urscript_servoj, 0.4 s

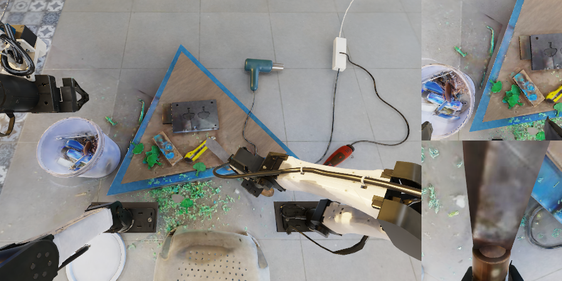R joints 56 92 39 -38 0 7, 120 -128 65, -2 -2 -100, 76 -64 0, 25. L joints 13 78 99 -85 7 11, 274 354 392, 47 -1 -88, 1 -100 2, 92. Camera 53 28 755, 31 -1 -95, -1 -100 0
servoj([0.9771, 1.6100, 0.6780, -0.6708, 0.0040, 0.1145]) # right
rq_move(185) # right
servoj([0.2321, 1.3546, 1.7251, -1.4794, 0.1255, 0.1897]) # left
rq_move(0) # left

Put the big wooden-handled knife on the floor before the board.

servoj([1.2353, 1.5887, 0.4853, -0.5587, 0.0078, -0.1041]) # right
rq_move(255) # right
